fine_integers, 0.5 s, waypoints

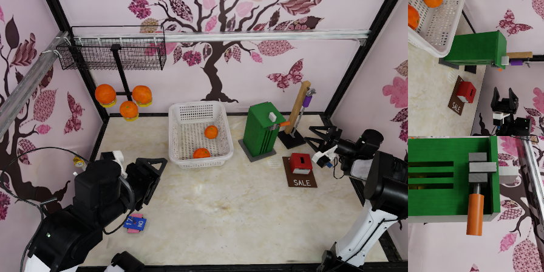R 435 -327 204, 56 83 0, -1 1 100, 59. L 180 188 369, 77 -48 -42, 23 -39 89, 61. Camera -139 77 873, 65 -1 -76, -2 -100 -1
43465,-32691,20365,5594,18851,18745,5919,18019,18844,36872,19229,8140,7702,6051

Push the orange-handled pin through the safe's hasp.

44657,-33754,20488,6532,18225,18145,6031,18024,18862,36856,19232,8148,7708,6030
